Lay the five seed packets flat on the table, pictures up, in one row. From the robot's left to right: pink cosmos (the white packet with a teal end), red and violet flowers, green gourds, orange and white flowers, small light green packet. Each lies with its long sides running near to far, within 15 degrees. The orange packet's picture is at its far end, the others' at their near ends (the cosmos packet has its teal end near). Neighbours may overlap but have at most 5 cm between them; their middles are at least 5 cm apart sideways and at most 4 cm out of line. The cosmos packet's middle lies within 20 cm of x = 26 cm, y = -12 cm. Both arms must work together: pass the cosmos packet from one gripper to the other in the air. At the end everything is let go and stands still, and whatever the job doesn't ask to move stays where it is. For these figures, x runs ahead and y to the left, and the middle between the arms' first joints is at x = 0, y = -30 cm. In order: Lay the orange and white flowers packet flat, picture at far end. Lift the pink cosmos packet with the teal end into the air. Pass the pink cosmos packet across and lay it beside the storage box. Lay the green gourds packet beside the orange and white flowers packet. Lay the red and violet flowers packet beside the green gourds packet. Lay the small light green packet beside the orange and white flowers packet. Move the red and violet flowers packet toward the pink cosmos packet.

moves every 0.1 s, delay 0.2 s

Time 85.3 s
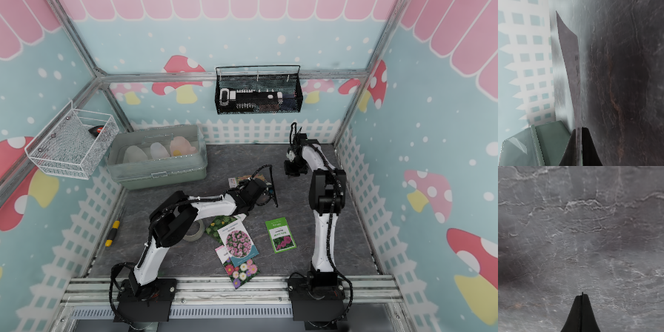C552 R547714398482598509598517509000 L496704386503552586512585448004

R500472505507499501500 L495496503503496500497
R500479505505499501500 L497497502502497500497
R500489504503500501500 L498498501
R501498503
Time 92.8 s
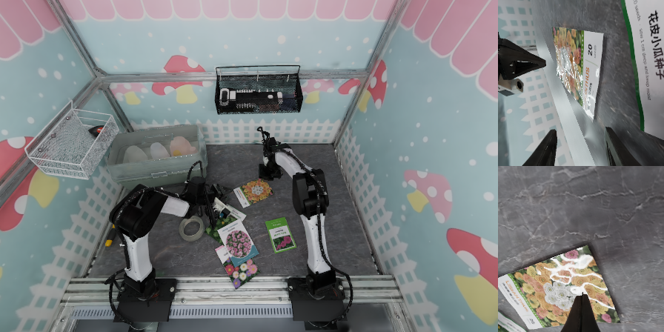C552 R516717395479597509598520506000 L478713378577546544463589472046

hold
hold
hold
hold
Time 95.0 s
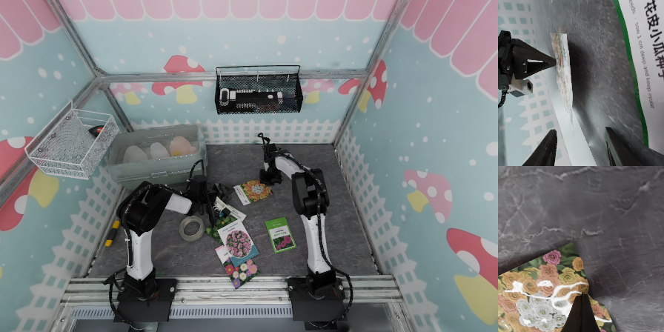C552 R518724393481598508598519504000 L480716381580545539462589475046

R504511505 L518504510
R504511504 L520506511
R504511505 L520507511498498501500
R504511504 L521507510497498502500
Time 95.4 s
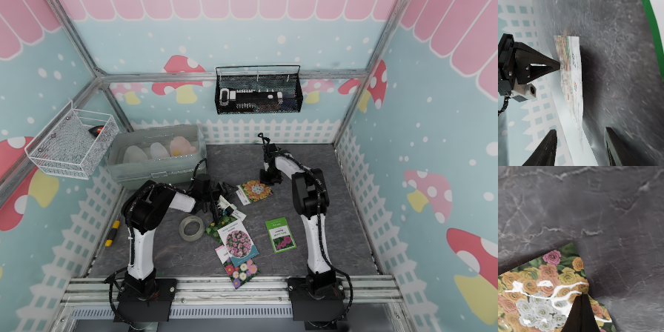C552 R518724393481598508598519504000 L485715383581544539463590477046

R504511504 L520507510497498502500
R504510504 L517505508496498502494
R504510504 L513505506496498502494
R504508504 L510501504496497503477
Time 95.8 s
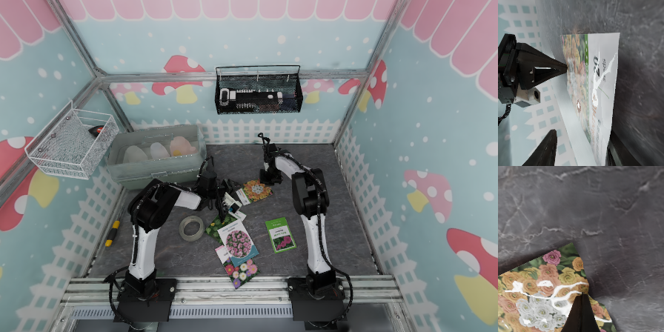C552 R518724393481598508598519504000 L491714386582542539463590479045

R504506504 L513494504497498502480
R505499503 L515486503499499500469
R506492503 L517477504500500499478
R510479504 L514473504501500499493
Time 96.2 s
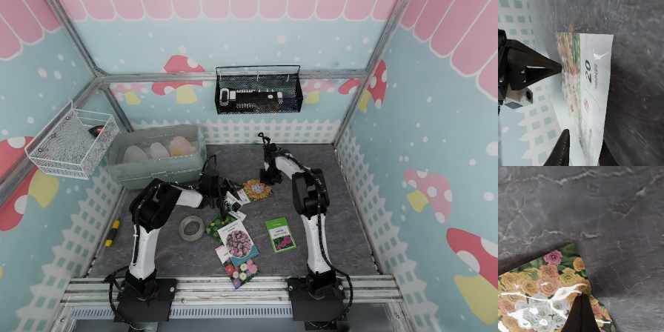C552 R518724393481598509598519504000 L491715387579547539460588475015

R514468505 L509481499
R513469505 L506486497497499501500
R511463504 L502487496497498501500
R509460498 L501483497
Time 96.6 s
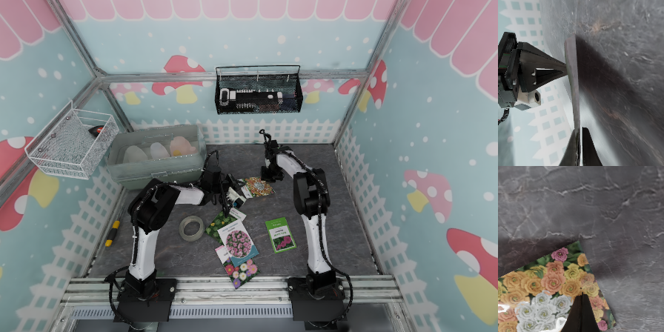C552 R520719395482598510598518505000 L494709389581544539462590477004

R505462496 L501482497
R505457497 L499477497
R506455494 L497474497
R505459495 L497476497
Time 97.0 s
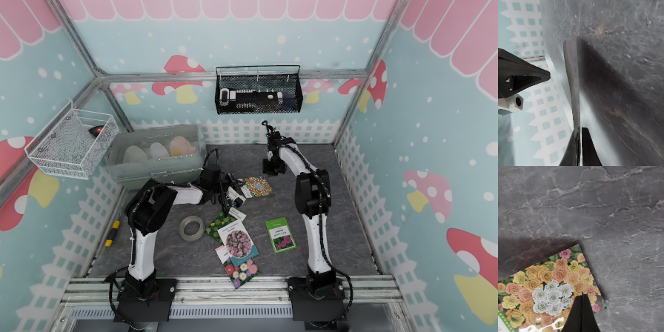C552 R521708397482598511598518505000 L494706388581545538462589476004

R506467494500499501500 L504479496499491501497
R507478491500499500500 L511484493498483502497
R507475491502499501500 L519487491497476502497
R506465494506499502500 L525487488496472501497
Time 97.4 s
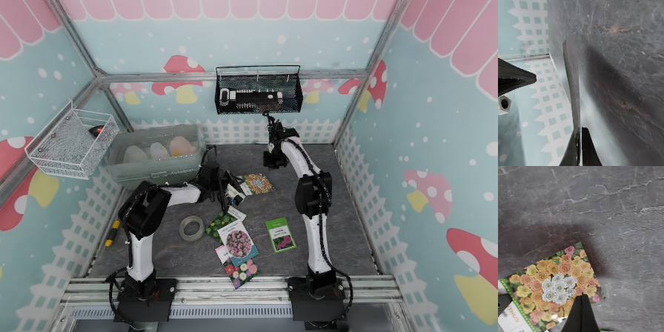C552 R521697397481597513598519505000 L494700387579545541462589475004

R506455495509499502500 L524487492497469501497
R506447495511499503500 L520487497497466501497
R506446495511499503500 L519485500499465501497
R506448494510499503500 L520483502500464500497
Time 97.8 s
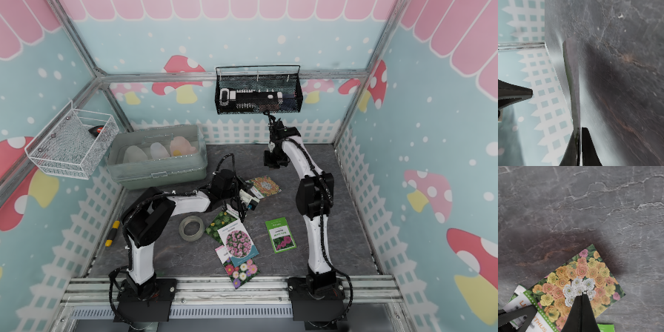C552 R521693396480597515598519505000 L504699380569549554465587465004

R506452495510499503500 L520491500499464500497
R505453496511499503500 L518504498497464502497
R505460497510499502500 L505512500497472503497
R505467498508499502500 L501513499497474504497
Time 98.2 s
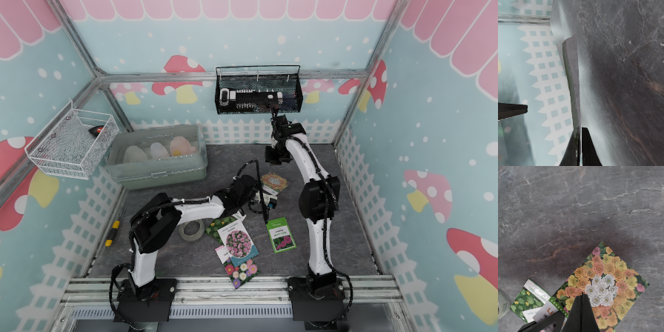C552 R521683395479596521598520507000 L514692377553548570477588458004

R505475499506499502500 L501510498498475503497
R505480500505499501500 L507505499499476502497
R505480500505499501500 L505504496500482502497
R505480500505499501500 L502507494500484503497
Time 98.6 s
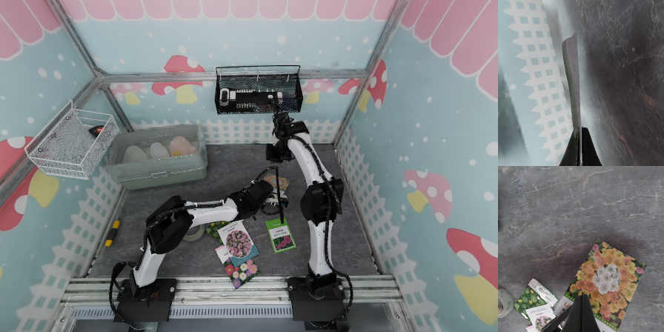C552 R521679394478595524598521507000 L518695376536551578485586451004

R504481500505499501500 L499508496500485503497
R502483500504500501500 L501507498500486503497
R500489500503500501500 L503507495500487503497
R499497500 L503506494501488503497
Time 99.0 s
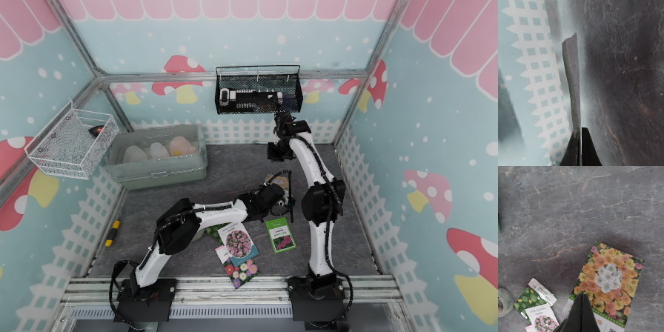C552 R522676395478594527597521508000 L521696375526552581491585449004

R499504499 L503506494501488502497
R499506500 L502506494501489503497
R499506500 L500505496501491503497
R499506500 L497504497502493503497
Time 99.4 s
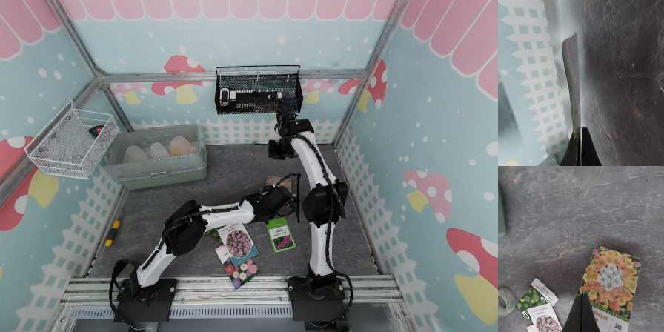C552 R523672395477593529597521509000 L523697373519553583494585447004

R499505500 L496503498502494503497
R499504500 L497502498502495502497
R499502501 L498502498502496502497
R499501501 L499501498502497502497
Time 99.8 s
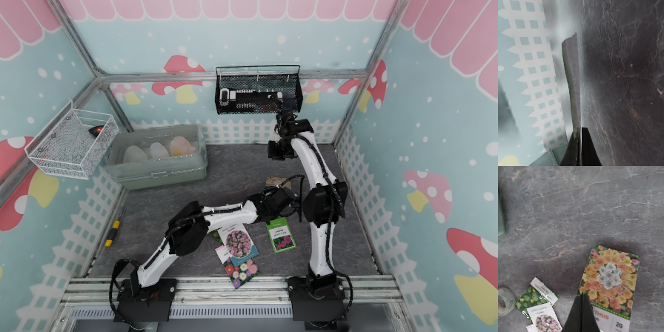C552 R523673394477593528597521509000 L523697373516554583496584446004

L500501499502497502497
hold
hold
hold
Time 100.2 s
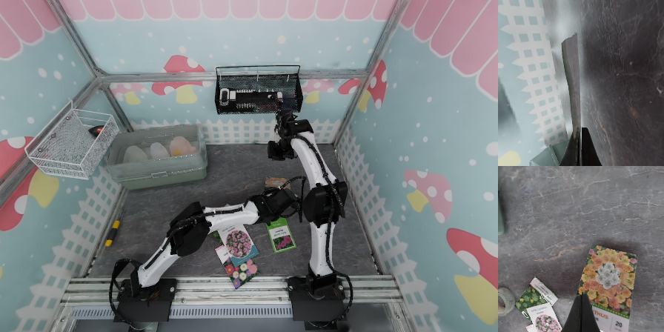C552 R523674394477593528597521509000 L523698372513553584496585447004

hold
hold
hold
hold
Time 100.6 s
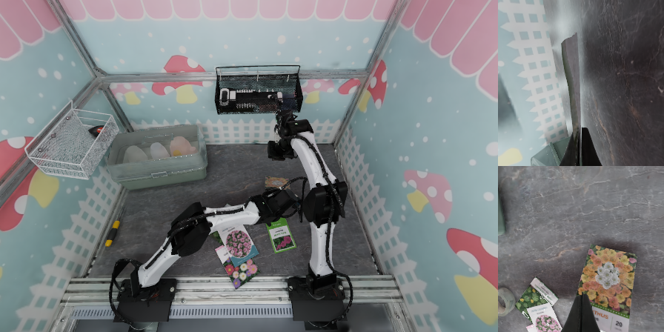C552 R523673394477593528597521509000 L523698372511552585496585448004

L506503497499493500497
L511506495499485500497
L509515494499486500497
L497527491498491503497
L485531493497495507497
L487525498498496505497
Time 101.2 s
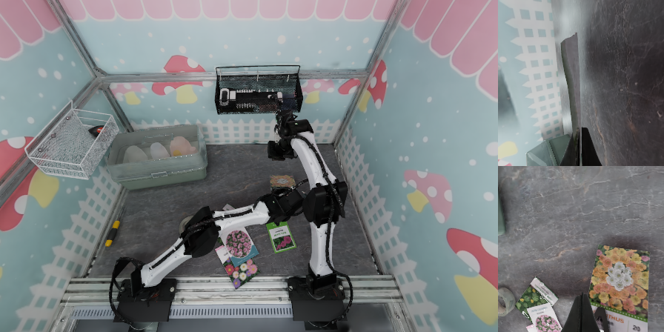C552 R522673394477593528597521509000 L529698372506551586505586449003

R499497486500501502500 L490517500499497503514
R498494471499503504500 L491513500499498503513
R499493473500503504500 L492510500500499503510
R498483471503503505500 L493510497500499503513
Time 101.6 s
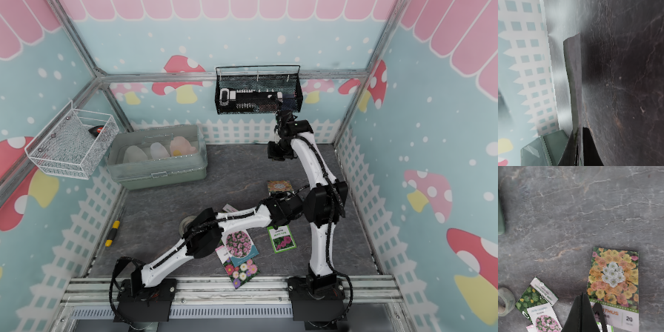C552 R523675392477594527597522508000 L527703370502553585504585447010

R495482469505503506500 L494510494500499502513
R494489462502503505500 L496507492500499501506
R493489459502503505500 L497509487
R493489460502504506500 L498511483
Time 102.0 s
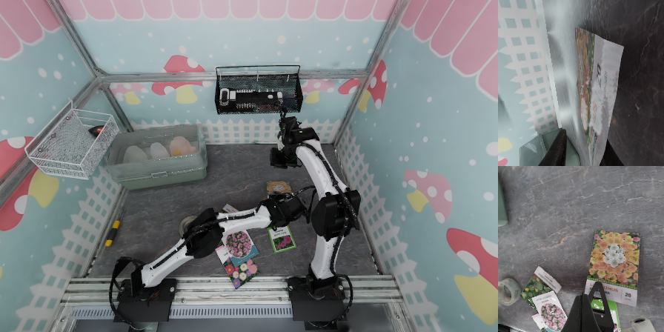C552 R523673382474593527597525505000 L526705370500553585503585447028

R495492461501504506500 L498512482
R495492461501504506500 L498508481
R495493460501504505500 L499505481
R495495460501504505500 L498504482
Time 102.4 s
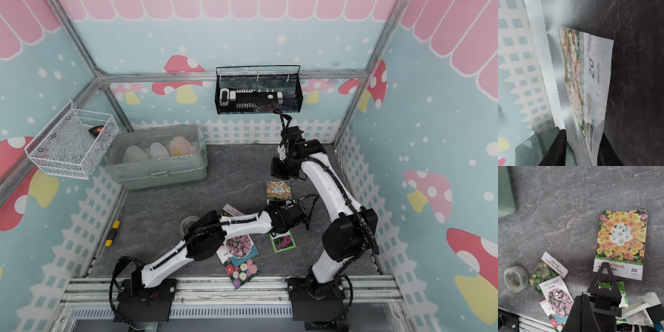C552 R522670368471591529595530502000 L526710364499554584501584446028

R495495459500504505500 L498501482502499498500
R496496458500505505500 L498499482502499497500
R496497461500505505500 L497498483502499498500
R497497459499505505500 L498485484502499497500
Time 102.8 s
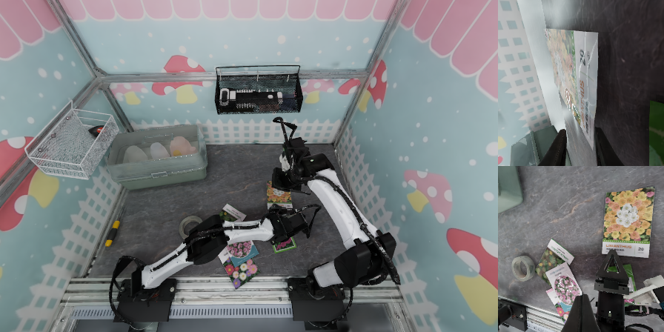C552 R521667355467589530594534499000 L526714358499554584500584446028

R498497459499506506500 L498471485502499497500
R499500471499505504500 L496470490501498498500
R489512484494504500500 L490460493501498498500
R478524496490504497500 L485450495501497497500
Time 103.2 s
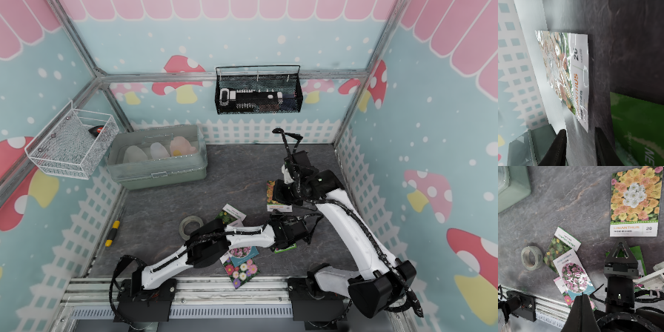C552 R519665342463587533591540497000 L526716353500554584500584446028

R478529500489503495500 L484449496501498497500
R477530503490504494500 L478453487502498498508
R476528504493505494500 L472464478501498500508
R470530504493504494500 L468472470501498502505
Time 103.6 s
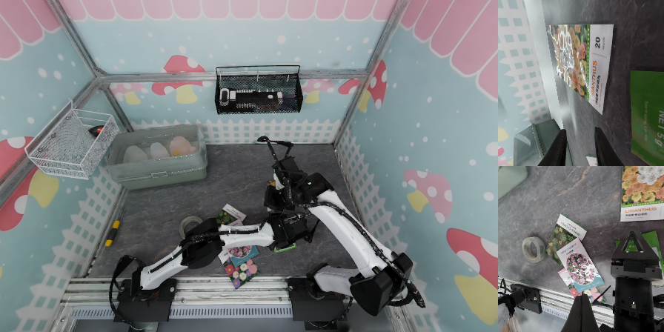C552 R512670338463590524591540493000 L524706351500554584503584446029

R477523505495504495500 L474477475
R479523507495505495500 L474479474502497500506
R476522508496505496500 L471482472502497500505
R469525507495503495500 L466484467503497501500
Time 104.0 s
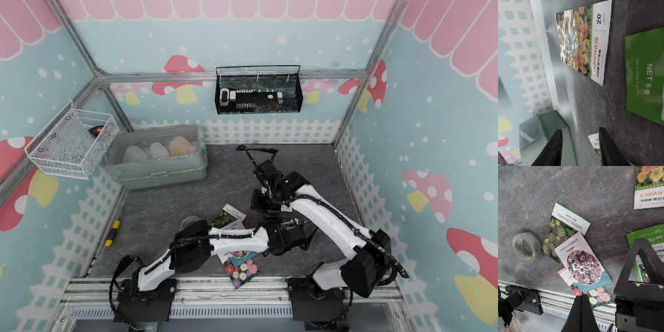C552 R502679338467593515593535489000 L518701343499554584503584446037

R475519507496503496500 L472484473502497500500
R476520508496503496500 L473486473503497499505
R476521507496504496500 L471490472504497499505
R471527506495503496500 L466493467504497500500
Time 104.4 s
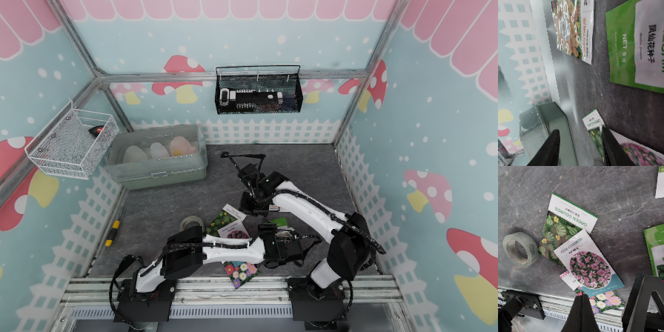C552 R494688338471595508594530485000 L512700333498553585503585447041

R477524504496502496500 L473492473503498500500
R479526503495502496500 L474493474503497499505
R478526503494502496500 L471496474504496499505
R474532503493502496500 L467499470504497500500
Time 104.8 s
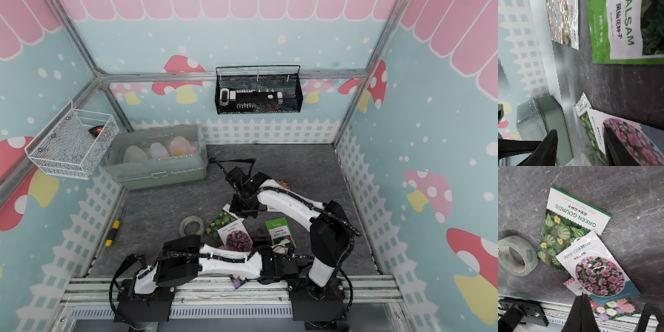C552 R486696339474597502595525482000 L506702323497552586503586448046

R480528501494501496500 L472497475504498501500
R485527499493501496500 L473499476504498501500
R487523500493501497500 L474501478504497500500
R487522500493501497500 L472506478504497501500
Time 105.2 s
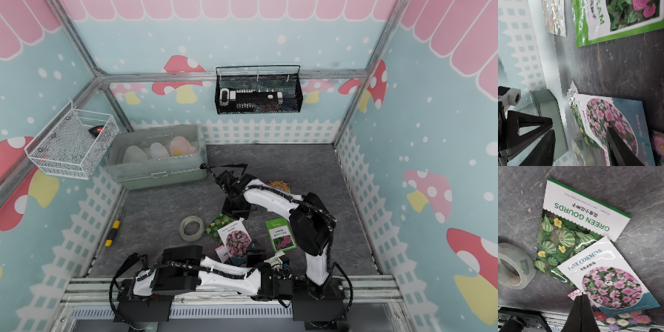C552 R479706340478597496596521480000 L501705313497550587505587450049

R489523498493501496500 L473508478504498503500
R494517496494500496500 L477506487503498504500
R497512496496500497500 L478509492503498506500
R501510496498500497500 L479510495503498507500
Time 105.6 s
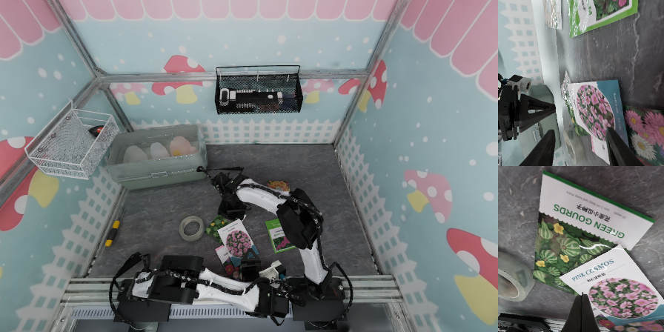C552 R475712341479597490596518478000 L497706305498548588510587452049

R502510496498500497500 L479511493503498507500
R502511496498500497500 L480510493503499507500
R503513495498500497500 L481508495502499507500
R504514495498500496500 L481506496502499508500
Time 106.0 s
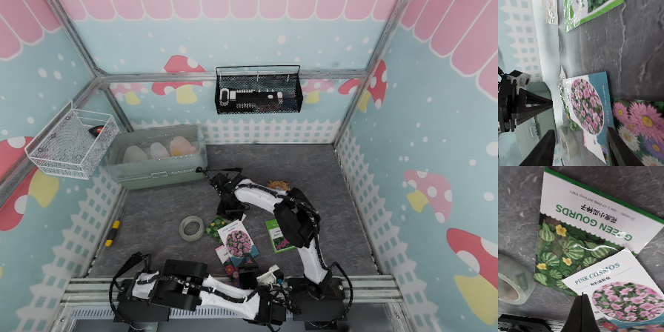C552 R474713341479597490596519477000 L495709302498547588512588454049

R505515494498500496500 L481506496502499508500
R506516493497500495500 L481507496502499509500
R507516492497500495500 L481506497502499509500
R507515492497500495500 L482504499501499509500
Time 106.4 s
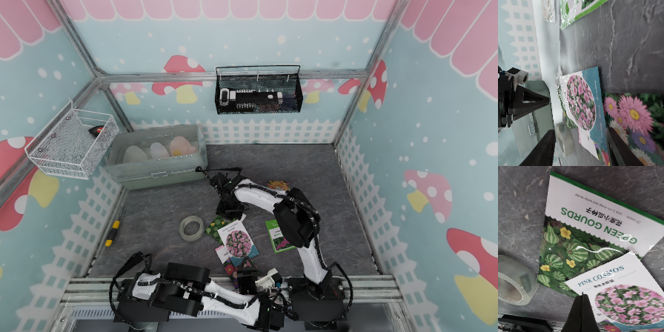C552 R473713342477597491595520477000 L494711299498546589513588455049

R507514492497499495500 L483502501501499508500
R507513492497499495500 L483501502501499509500
R507512492497499495500 L484501502501499509500
R507512492497500495500 L484501502501499509500
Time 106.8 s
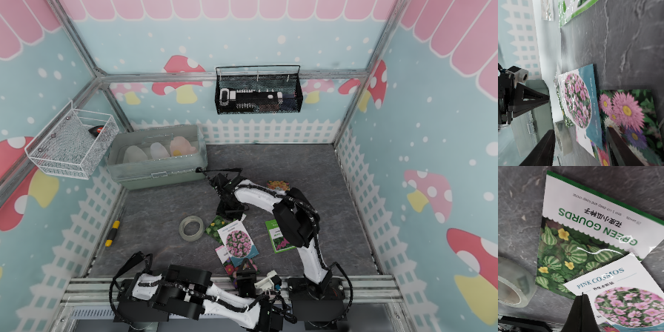C552 R473714342478597490595520477000 L494712299498545589513589456049

R506511493497500496500 L486501501500500508500
R506507496498500497500 L490501501500500506500
R504503498 L495500500500500503500
R503500499
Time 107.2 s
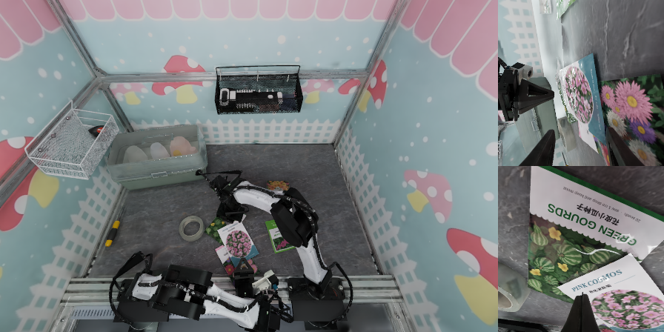C552 R474717340480597488596517477000 L491712299495544590508590456049

hold
hold
hold
hold
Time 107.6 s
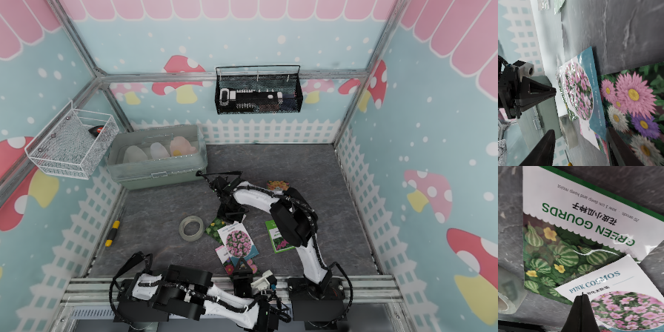C552 R474718340481597488596516477000 L489712299494544590506590456049

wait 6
R499508500 L502502500
R499518499 L503503500
R499524499 L503505500
R497525502 L503507501
R494520504 L503508502
R494515504 L502509503
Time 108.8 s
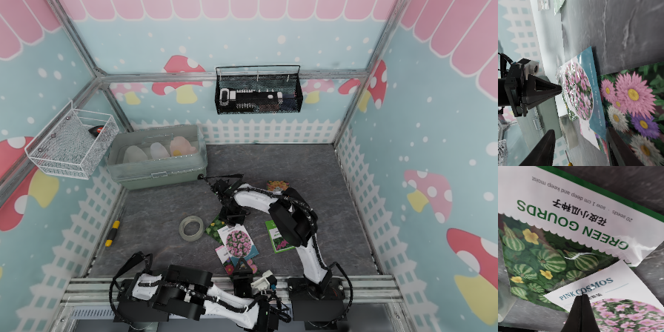C552 R476722338482597486596514477000 L490712299494544590506590456049

R494511504 L501508504
R494512504 L500507505
R495511504 L499507506
R495511503 L498507506
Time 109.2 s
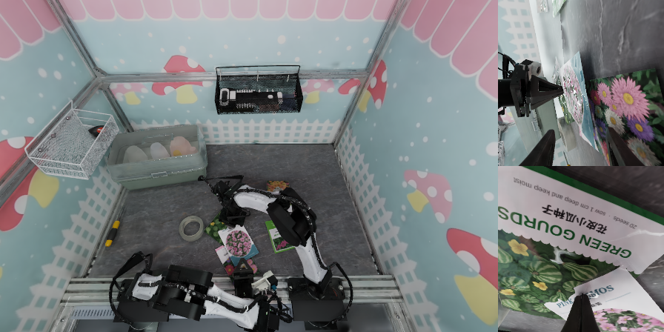C552 R476723338482597486596515477000 L490713299495545589507589456049

R496511502 L498505508
R497510501 L498503510
R499509500 L498501514
R500508499 L498499516
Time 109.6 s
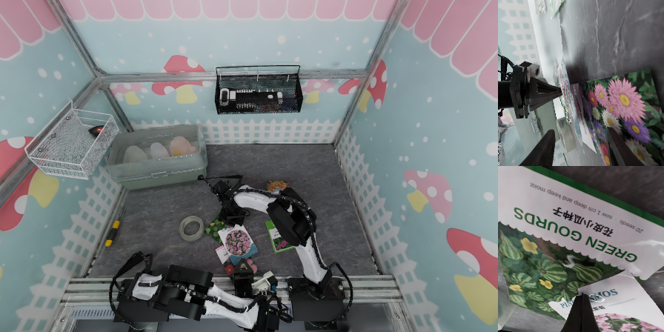C552 R475724339480597488596517477000 L490714299495545589506589455049

R501508499 L499497519
R501508498 L501494521
R501508498 L501494524501500497500
R501508498 L501494527501500496500
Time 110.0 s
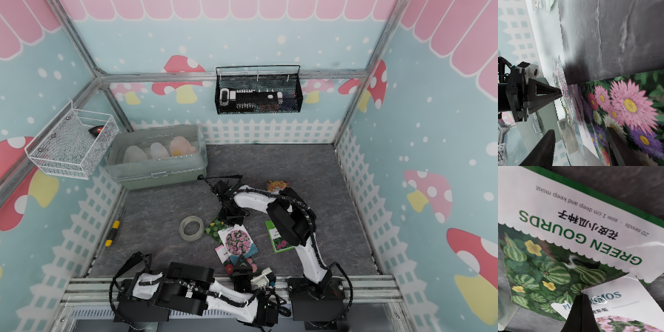C552 R474724340479597488596518477000 L489715303493545589503589455049

R501508498 L502494528501500496500
R501507499 L503495527501501496500
R502507498 L505496523501501495491
R502506498 L505497519501501495491
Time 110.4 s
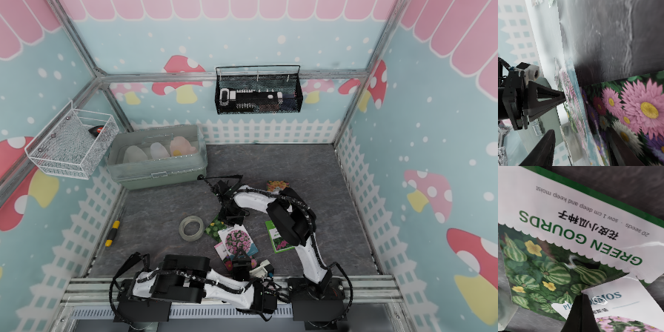C552 R474724340479597488596518477000 L488715309492545589503589455049

R502505498 L505491515502501495475
R502504498 L504482515502500495480
R503497498499500497500 L503474515502500496469
R503490498498500497500 L502469515502499496478
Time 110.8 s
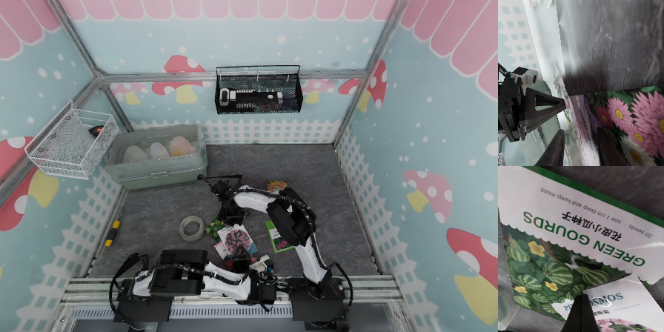C552 R474724340479597489596519477000 L488716314493546589502589454027

R502479501498499496500 L502472511500499497490
R500472503497499496500 L500484504496500500500
R500458503498499496500 L501482502
R501447502 L502478501
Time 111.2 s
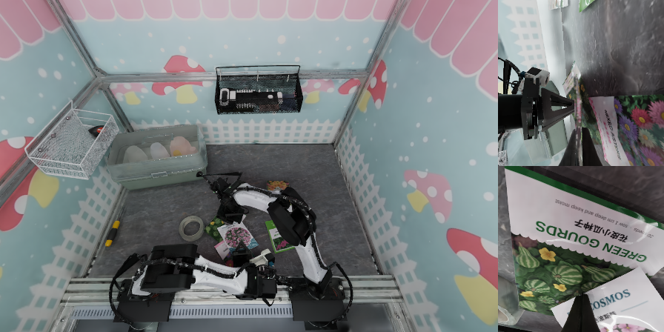C552 R473721342479597489595518476000 L489708317495543590506590457004

R504452499 L503479501499499497497
R507450497 L504476499500499497497
R508445496 L503473497500499497497
R506446498 L503474498500498496497
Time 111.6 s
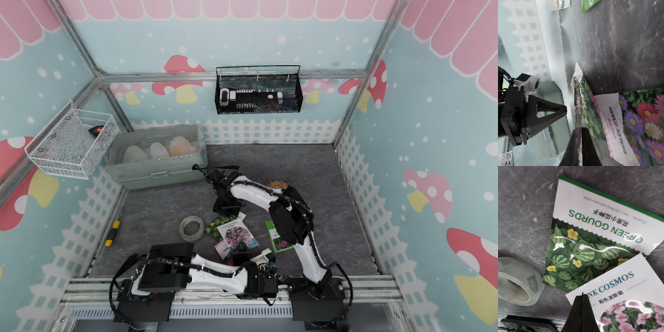C552 R471711343480597487596516476000 L489704316494545589503590456004

R505451501500501508514 L496471497499498493497
R508458501498504514507 L489468497497498490497
R508454505497505521512 L479463504497498487497
R506448512497506526506 L470462511497499486497
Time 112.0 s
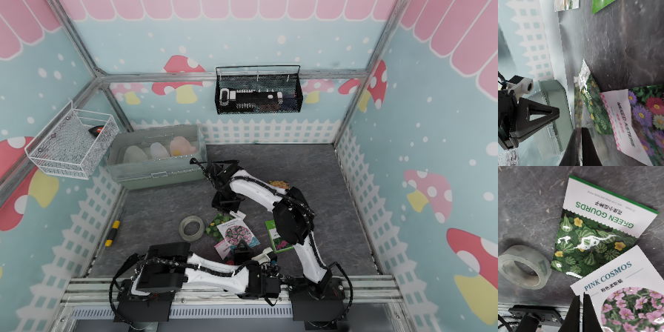C552 R471703343480597486595516475006 L490699316494545589503589455004

R501445517499505529516 L467470521497500487497
R499448517500503529511 L470478528498501486497
R497457510501500524505 L483487525499501488497
R498458511502499524510 L488489526501502488497
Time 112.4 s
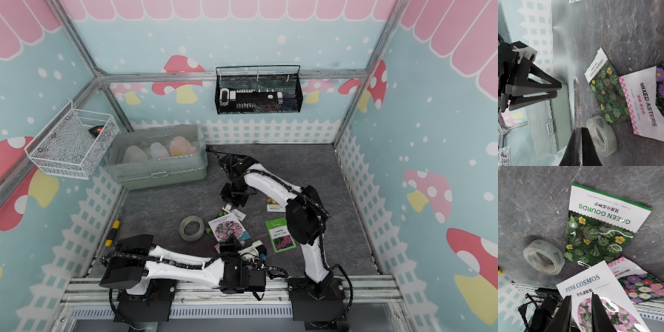C552 R475694348461591484588531465022 L479688318499548588513587452004

R499457514503499526510 L490490529502504487497
R500459513504499523506 L491491526502503488497
R501458517506499525511 L492487530504504486497
R500458519507498527511 L495486532506505484497
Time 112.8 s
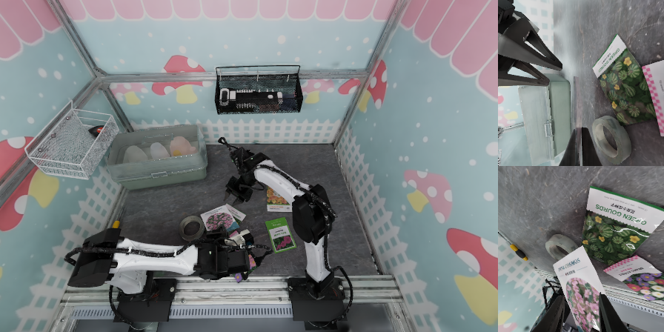C552 R475690353445582482580545460034 L470687326502549587517586451004

R499460515507497524505 L495489528505505487497
R499463520508498525506 L496485532507505486497
R497465521508497527505 L499483535509506485497
R496469517508497524500 L498486531508505486497
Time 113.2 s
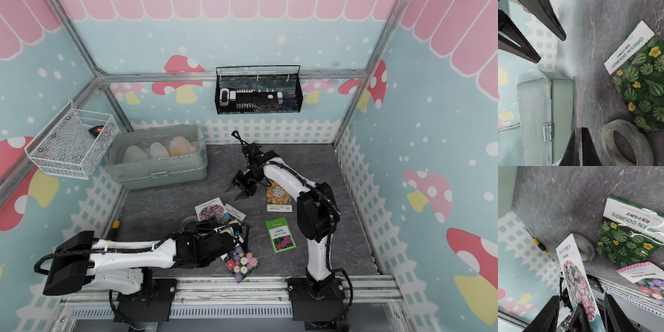C552 R477686359431571484569558458046 L463687335507547588521585453004

R495475517508497523500 L500484530509505486497
R492481515508496521500 L505481528510506486497
R491486514508496520500 L503482528510505486497
R492487514507496518500 L502481525510504487497
